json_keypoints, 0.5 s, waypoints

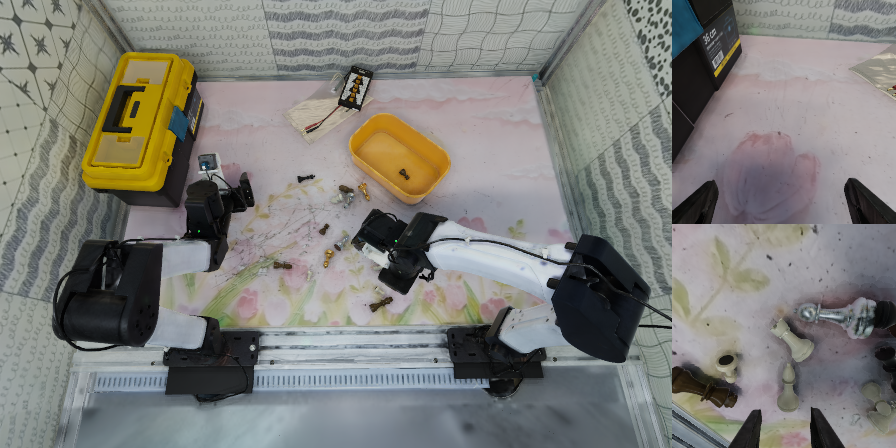R 146 -104 45, -1 0 -100, 83 -56 -1, 31. L 378 293 76, 89 7 -44, 8 -100 0, 84. Camera -36 24 838, 36 1 -93, -1 -100 -2
{"right": {"points": [147.2, -103.4, 165.2, 124.6, -89.5, 45.4, 167.2, -117.9, 45.0]}, "left": {"points": [270.4, 283.9, 128.8, 381.9, 240.8, 75.7, 373.4, 344.6, 75.6]}}

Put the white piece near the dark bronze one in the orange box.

{"right": {"points": [144.1, -107.1, 133.2, 121.2, -93.8, 13.3, 164.0, -122.4, 13.0]}, "left": {"points": [270.4, 283.9, 128.8, 381.9, 240.8, 75.8, 373.4, 344.6, 75.7]}}
